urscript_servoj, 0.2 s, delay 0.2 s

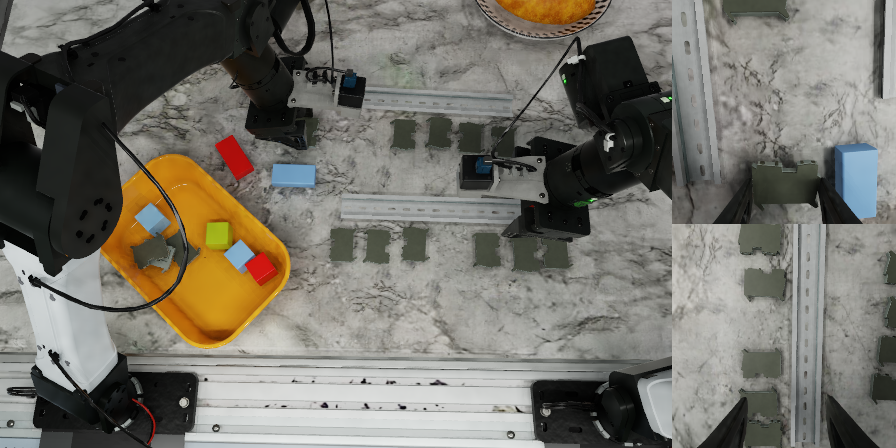R joints 15 81 53 -54 -23 -72, 227 -176 81, 1 39 -92, 100 -3 0, 54. L joints -24 123 94 -58 18 70, 360 83 36, -7 -30 -95, -99 10 5, 46. Camera 7 -6 712, 30 6 -95, 2 -100 -5
servoj([0.2599, 1.4139, 0.9167, -0.9428, -0.3931, -1.2525]) # right
rq_move(106) # right
servoj([-0.4262, 2.1400, 1.6339, -1.0041, 0.3087, 1.2265]) # left
rq_move(126) # left

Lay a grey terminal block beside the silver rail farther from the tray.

servoj([-0.4136, 2.1580, 1.6283, -0.9253, 0.3234, 1.2119]) # left
rq_move(155) # left
